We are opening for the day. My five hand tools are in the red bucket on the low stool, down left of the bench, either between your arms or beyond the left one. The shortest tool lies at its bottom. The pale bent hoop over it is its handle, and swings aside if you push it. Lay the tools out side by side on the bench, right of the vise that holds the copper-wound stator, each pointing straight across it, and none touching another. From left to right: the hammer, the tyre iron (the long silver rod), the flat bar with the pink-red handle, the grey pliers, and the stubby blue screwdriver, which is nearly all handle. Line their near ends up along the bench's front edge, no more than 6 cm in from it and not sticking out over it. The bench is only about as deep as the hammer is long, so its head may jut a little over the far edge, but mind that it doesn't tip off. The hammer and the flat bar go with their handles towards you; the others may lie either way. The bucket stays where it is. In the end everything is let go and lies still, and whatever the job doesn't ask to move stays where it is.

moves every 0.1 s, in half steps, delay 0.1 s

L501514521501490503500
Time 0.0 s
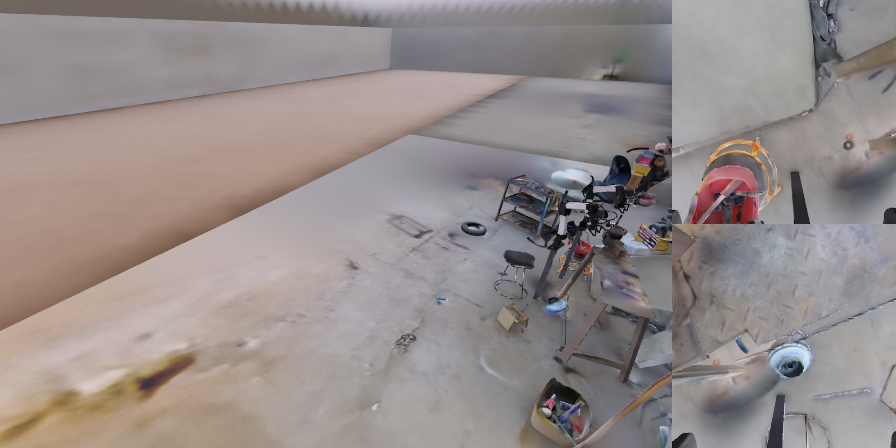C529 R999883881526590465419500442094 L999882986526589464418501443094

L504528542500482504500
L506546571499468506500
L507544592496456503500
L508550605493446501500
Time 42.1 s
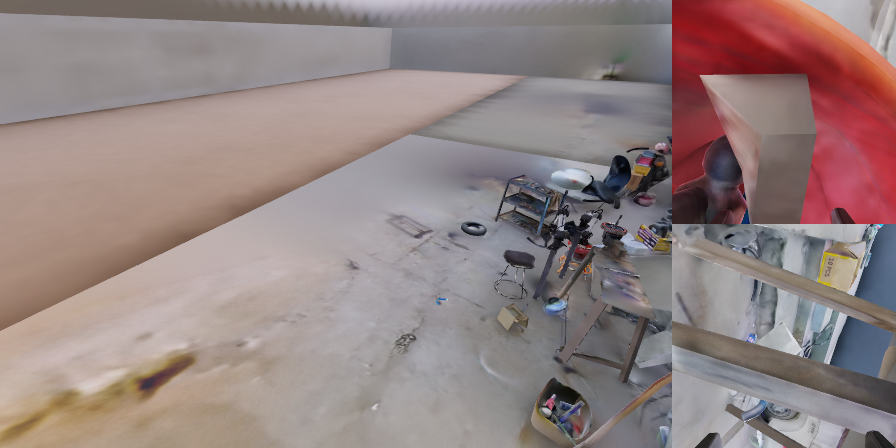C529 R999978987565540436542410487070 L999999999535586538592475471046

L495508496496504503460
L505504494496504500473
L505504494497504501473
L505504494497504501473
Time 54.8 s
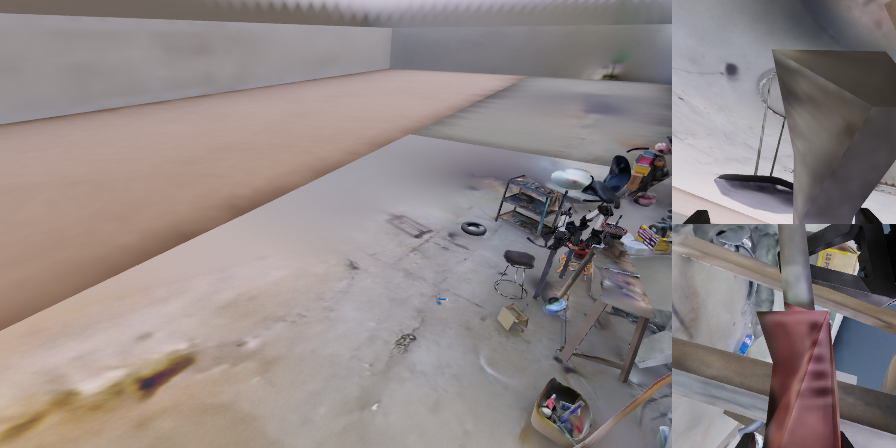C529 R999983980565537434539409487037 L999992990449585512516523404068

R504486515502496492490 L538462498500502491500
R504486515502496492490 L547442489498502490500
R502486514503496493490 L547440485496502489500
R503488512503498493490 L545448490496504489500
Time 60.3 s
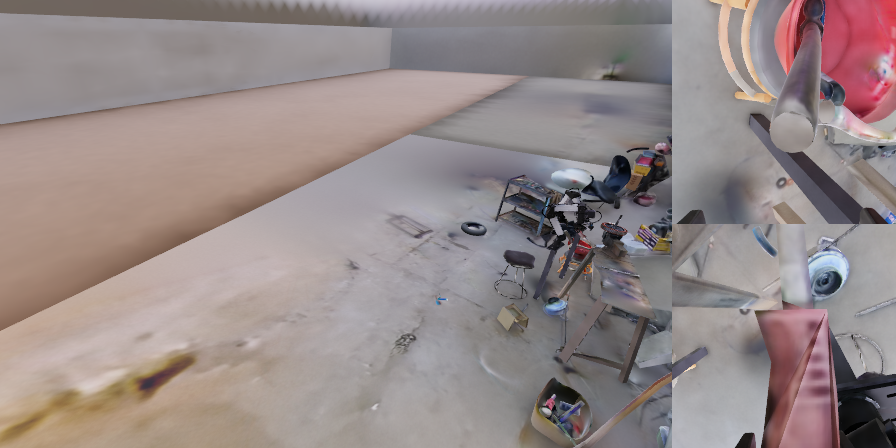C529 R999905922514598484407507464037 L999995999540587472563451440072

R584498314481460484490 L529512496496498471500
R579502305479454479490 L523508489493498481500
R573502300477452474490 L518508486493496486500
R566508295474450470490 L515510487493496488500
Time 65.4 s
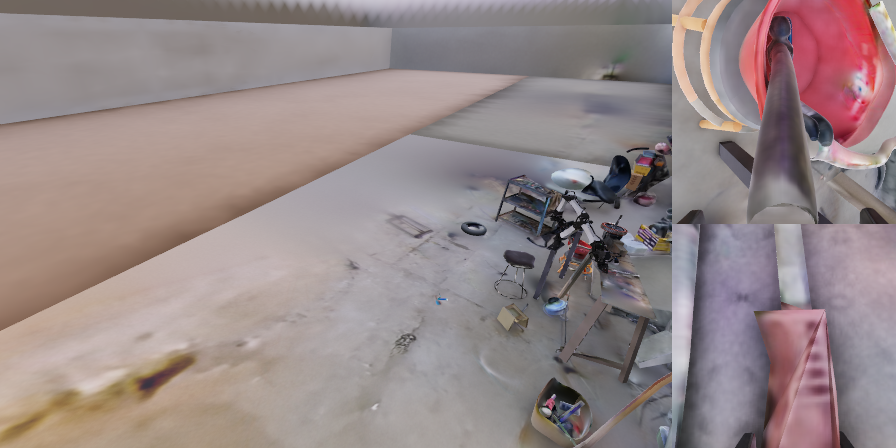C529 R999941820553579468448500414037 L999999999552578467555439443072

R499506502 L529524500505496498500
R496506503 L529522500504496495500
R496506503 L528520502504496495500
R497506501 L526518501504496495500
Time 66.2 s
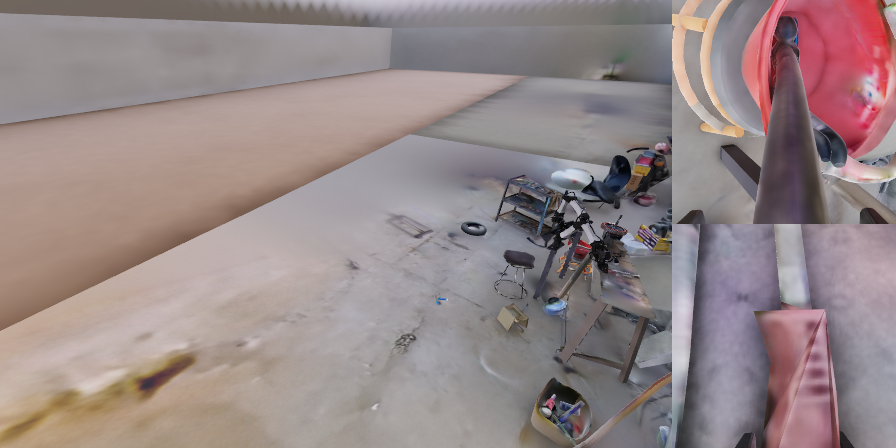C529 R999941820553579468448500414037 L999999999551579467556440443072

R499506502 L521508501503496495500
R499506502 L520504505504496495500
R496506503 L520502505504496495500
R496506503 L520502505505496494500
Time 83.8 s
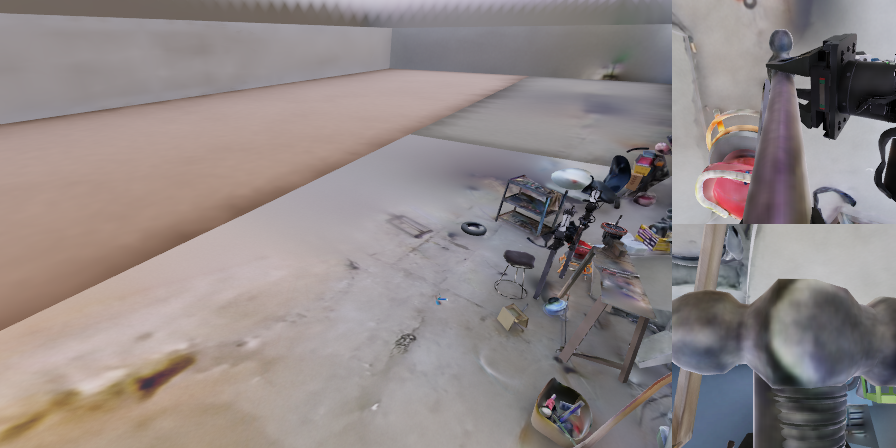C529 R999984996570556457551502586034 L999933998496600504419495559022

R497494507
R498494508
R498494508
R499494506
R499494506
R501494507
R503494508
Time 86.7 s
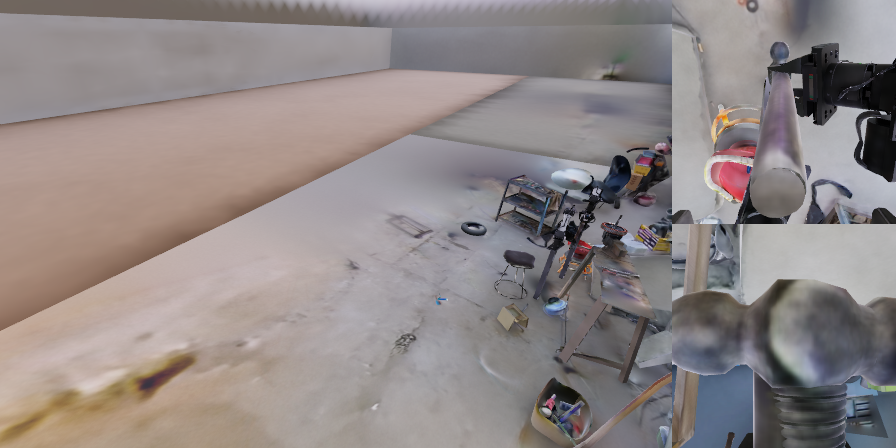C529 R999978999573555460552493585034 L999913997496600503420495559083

R513468486487504481490 L517512506508500488500
R505484485488506488490 L513512500507500490500
R502490487491504491490 L512512499507500490500
R501496489494504495490 L510510498506500492500
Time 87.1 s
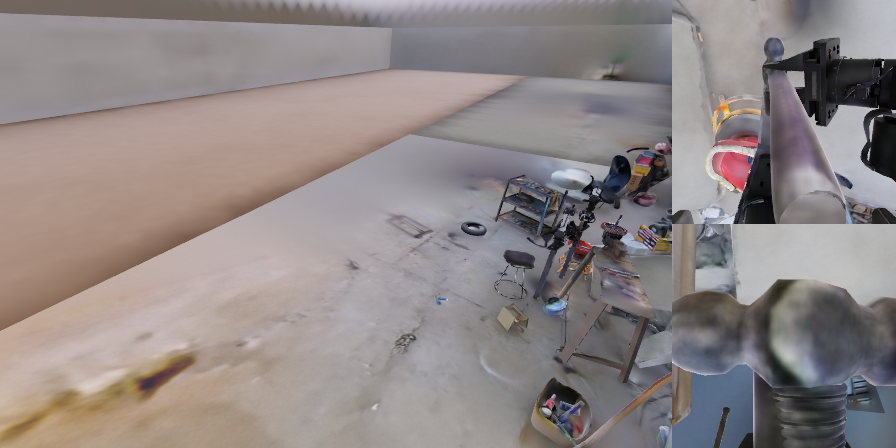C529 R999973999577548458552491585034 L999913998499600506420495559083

R499500493 L507506499
R498504495 L504502500
R497506496
R497508496
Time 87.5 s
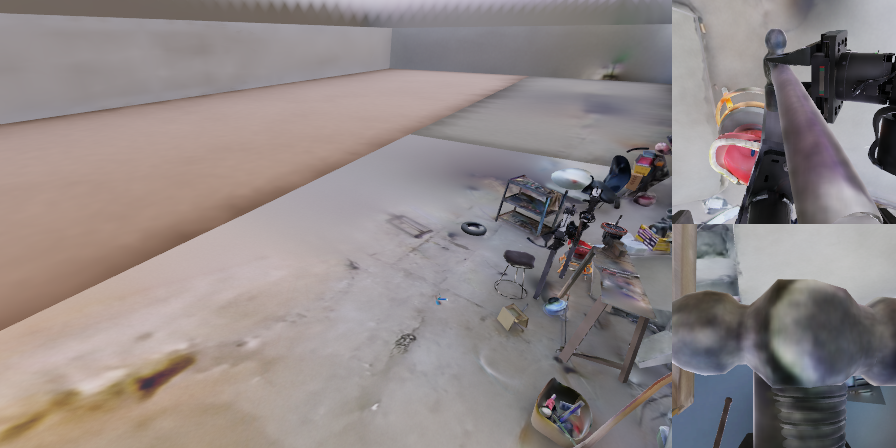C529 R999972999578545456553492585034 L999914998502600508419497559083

R496508498
R496508498
R496508498
R496508498
R497508496
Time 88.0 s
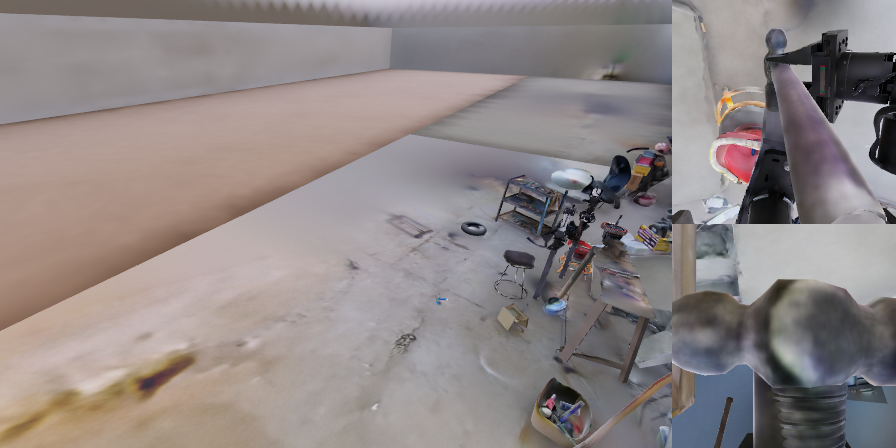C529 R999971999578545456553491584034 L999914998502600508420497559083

R497508496
R497508496
R490524484 L498496504
R484538473 L497490507
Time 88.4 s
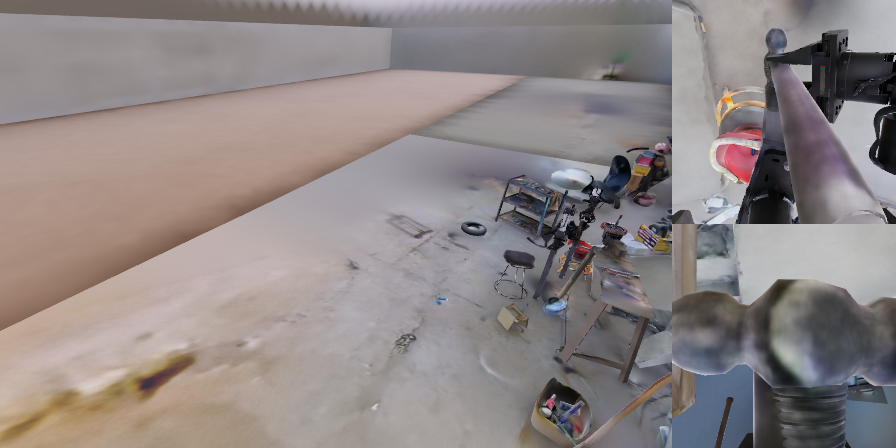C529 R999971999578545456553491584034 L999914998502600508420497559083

R468548451 L499484511
R450556432 L500476513
R432540415501502507490 L525474508498496504500
R426514408509508509490 L551474504498490504500
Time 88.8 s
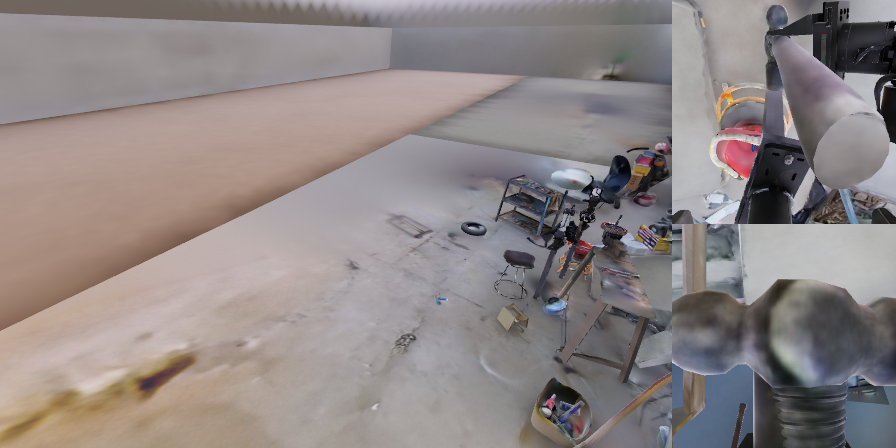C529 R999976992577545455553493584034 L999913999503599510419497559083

R423468410527518508490 L586494501500478504500
R428422419546530506490 L607514504505470504500
R431388432560540504490 L621540515513466502471
R423386433564546506490 L618556516514466502471
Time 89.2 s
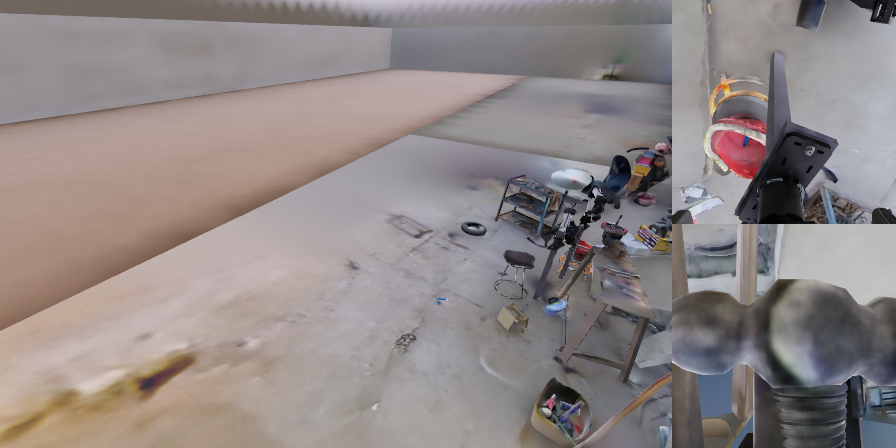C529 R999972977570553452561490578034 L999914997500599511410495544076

R409402426560550518490 L614562516512466503485
R392422415554550530490 L609566512505466504500
R383434411553550538490 L609568508496466503500
R379438414554550541490 L615572506493466501500
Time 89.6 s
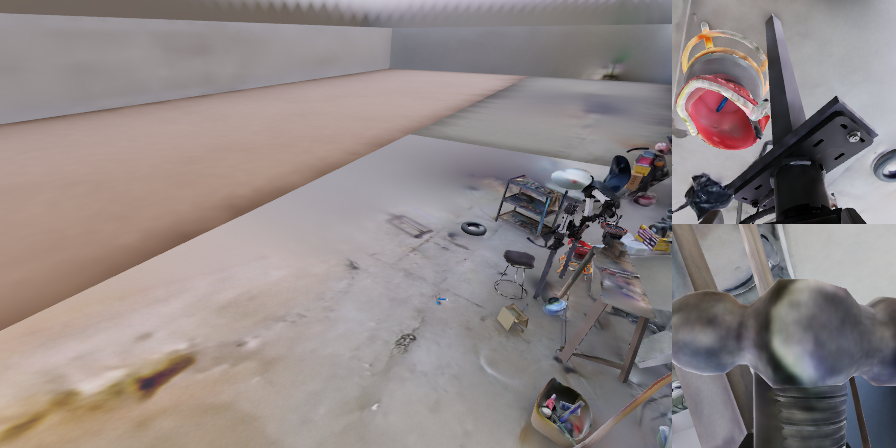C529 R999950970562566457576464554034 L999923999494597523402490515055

R379438418556550540490 L618576512494466499500
R381438428559550539490 L624582519494466499500
R388438433560552537490 L623586534493468497500
R397434442562554532490 L625588544490468493500
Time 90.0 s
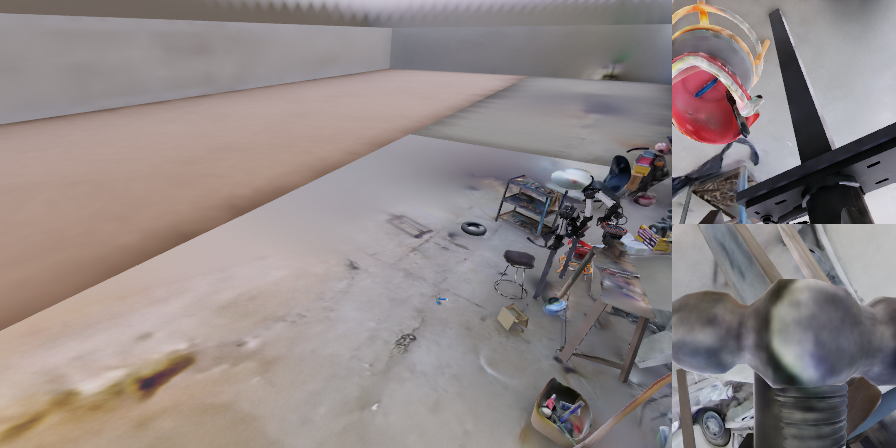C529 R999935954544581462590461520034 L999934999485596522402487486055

R409440439559558526490 L625590559488468492500
R416448438555558524490 L626592571487468490500
R425462438548558520490 L621594586484468486500
R435470441546558515490 L615594594484468482500
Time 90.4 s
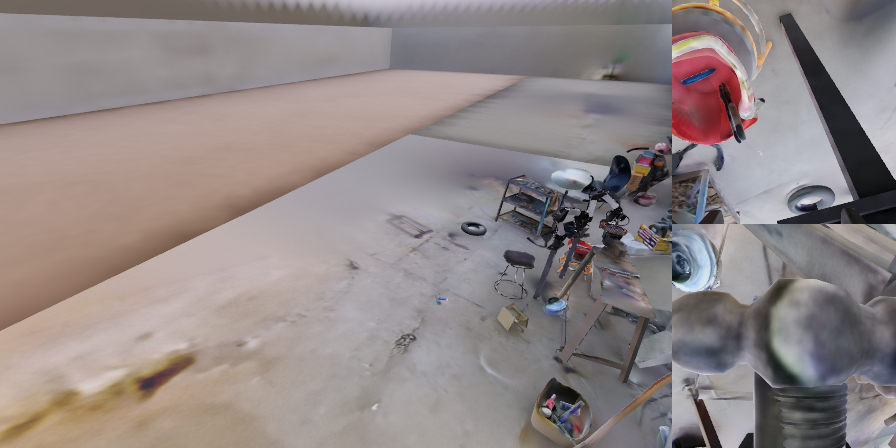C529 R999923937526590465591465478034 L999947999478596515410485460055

R450476443543554507490 L599596604483468479500
R464476441540552499490 L588598613484470477500
R481476433536548490490 L556600620483470474500
R498478426534548485490 L532600624482470472500
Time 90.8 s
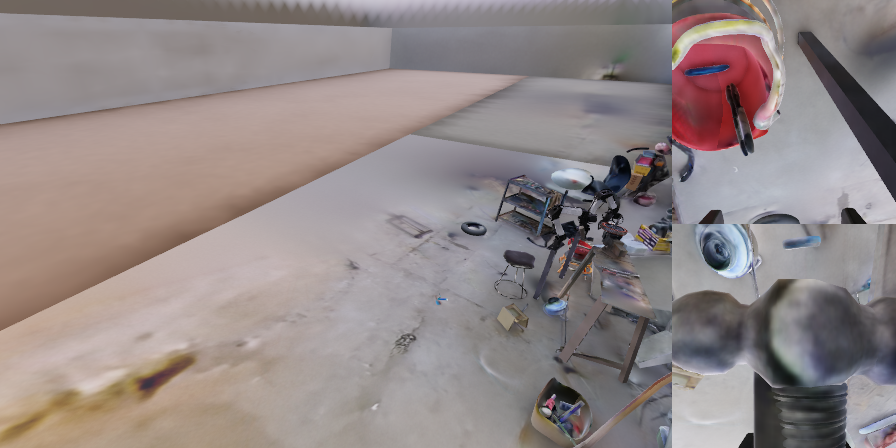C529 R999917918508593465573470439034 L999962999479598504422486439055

R514486409532546480490 L494596619483470470500
R529490397529544472490 L476594612483470465500
R547492383522542462490 L457590606488472464500
R566492370514540451490 L447590603492472461500
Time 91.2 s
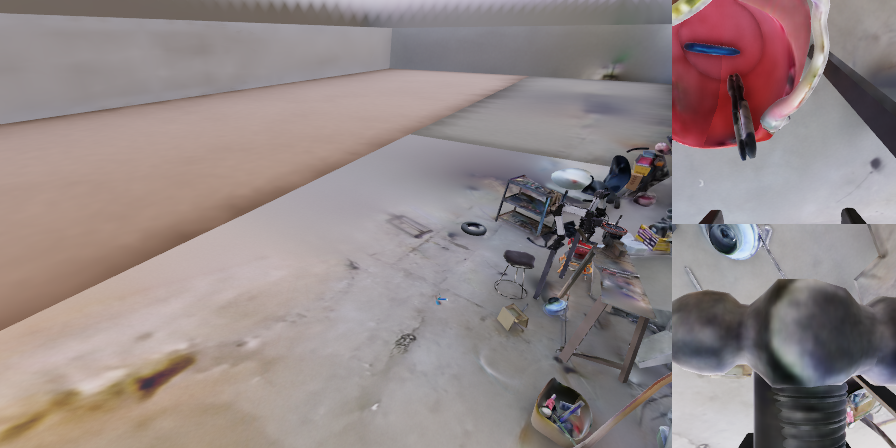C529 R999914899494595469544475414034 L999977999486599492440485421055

R587494358509536444490 L440588598499474460500
R598498349505536438490 L435588595504474458500
R610502346502538435490 L440596584511478459500
R620506344497538432490 L446602581514480460500
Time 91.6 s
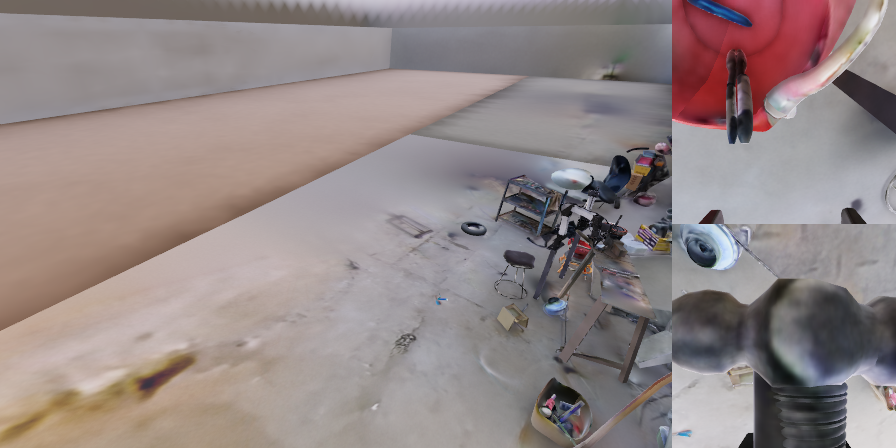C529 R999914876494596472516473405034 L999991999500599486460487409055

R637506350496538429490 L476604560518490467500
R652506353494536424490 L504600553520496472500
R675504368496534420490 L532582549522504477500
R691502382496532416490 L544566543521506479500
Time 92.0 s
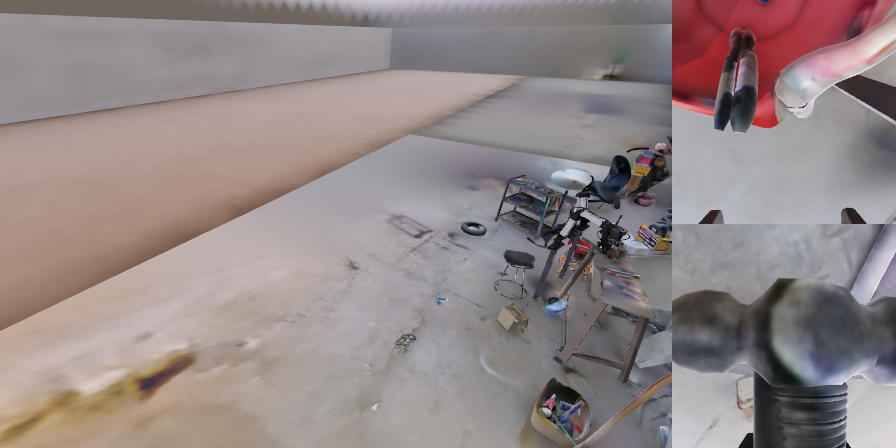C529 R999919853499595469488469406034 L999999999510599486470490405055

R703498408497528417490 L540536532517506484500
R715496429500522416490 L532516522511504485500
R718492455501514419490 L529502514509504486500
R713488470502508421490 L527500508506504487500
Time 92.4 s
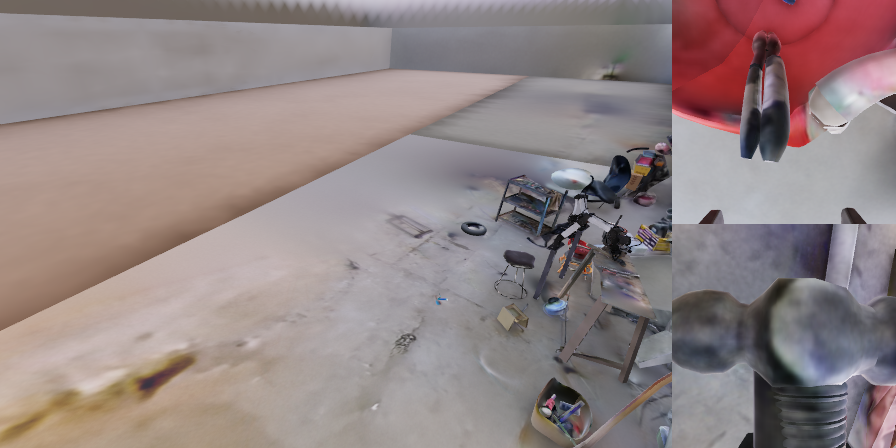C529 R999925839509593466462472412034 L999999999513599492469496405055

R695484482504504427490 L525500503503504488500
R678478485502502430490 L523500502503504488500
R660474485502500435490 L520500500502502490500
R647470488500496438490 L512500499501502494500
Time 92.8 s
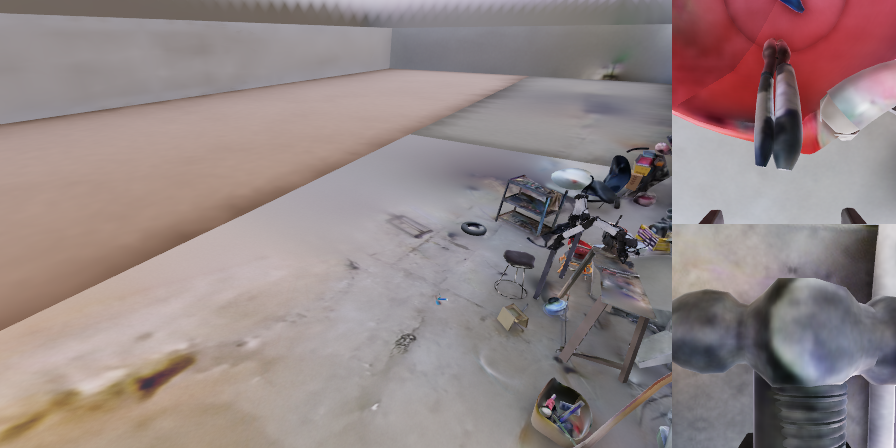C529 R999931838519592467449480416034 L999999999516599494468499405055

R625460488498492444490 L506500496
R607454489495486449490 L502500496
R594448489494484453490 L500500496
R590446487493482455490
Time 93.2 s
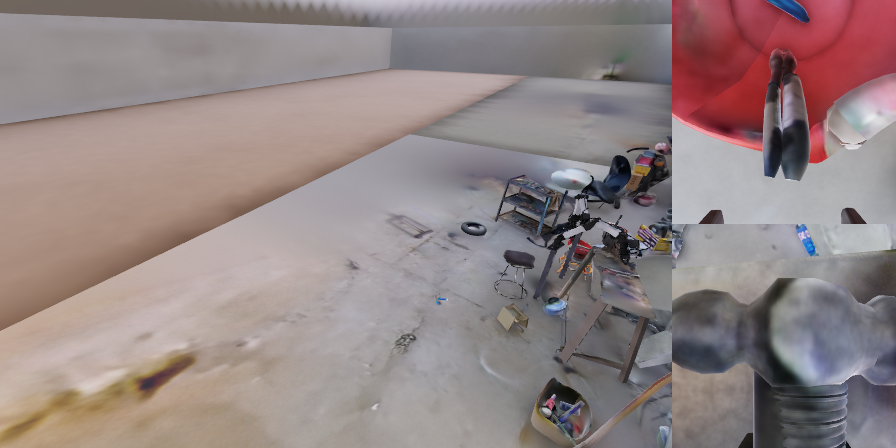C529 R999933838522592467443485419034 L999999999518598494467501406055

R587448488493480455490
R587448488493478455490
R584452491494478457490
R576458494494480462490
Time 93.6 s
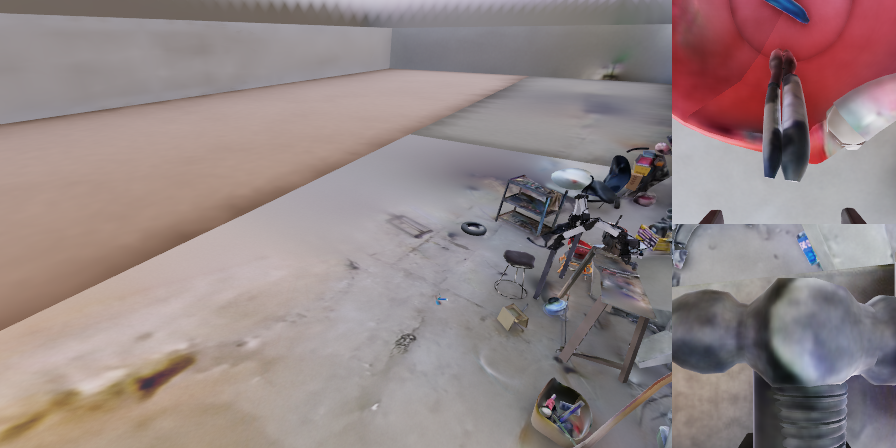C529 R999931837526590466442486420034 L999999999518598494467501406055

R563468497496482467490
R553478501497484474490
R542484504499486479490
R531488506501488485490
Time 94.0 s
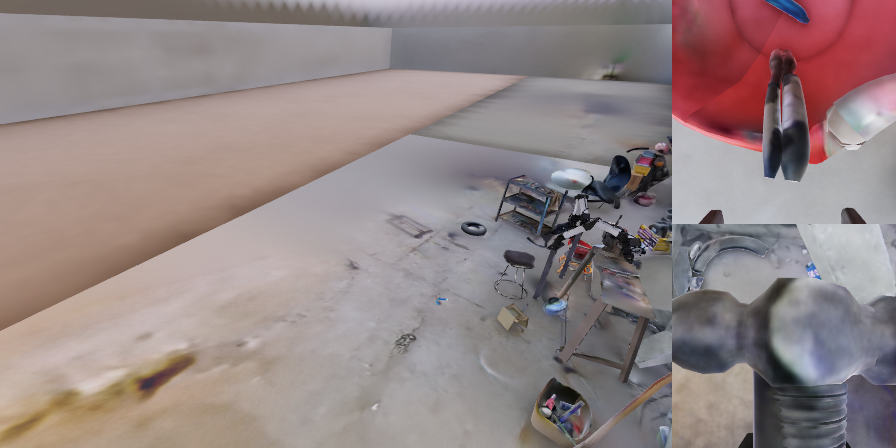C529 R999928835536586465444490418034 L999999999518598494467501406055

R522492506502492487490
R513496506503494493490
R505500503
hold
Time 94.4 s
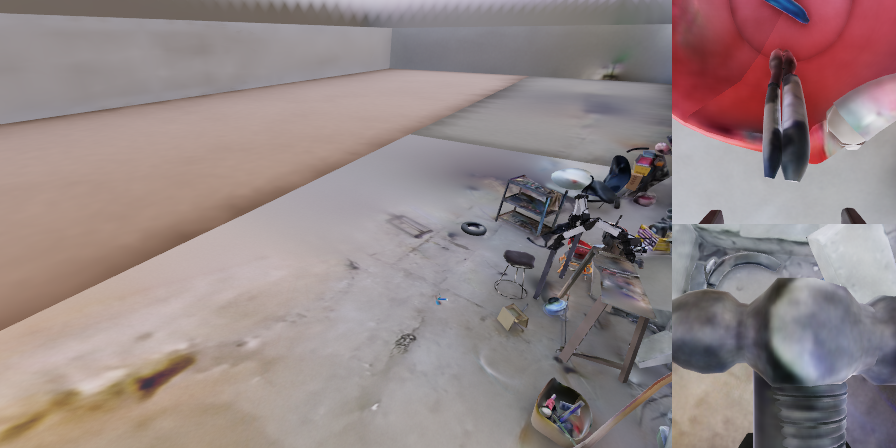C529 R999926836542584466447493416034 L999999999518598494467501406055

hold
hold
hold
hold
hold
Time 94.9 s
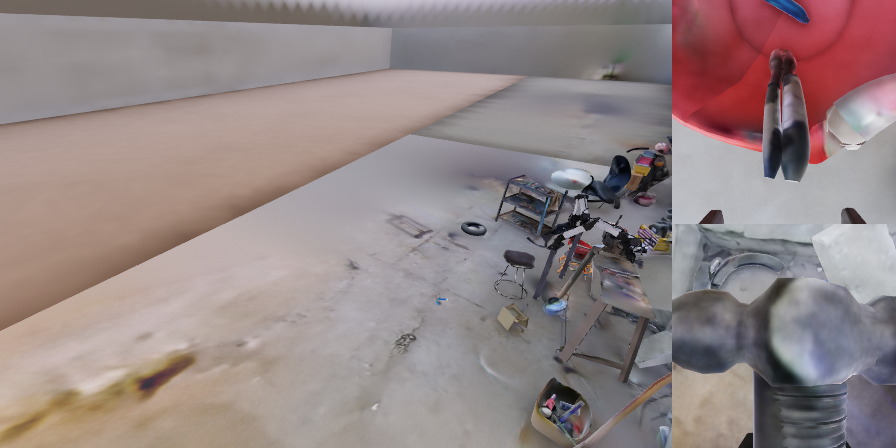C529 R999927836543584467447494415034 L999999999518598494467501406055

hold
R496496498
R498496499
R497496501
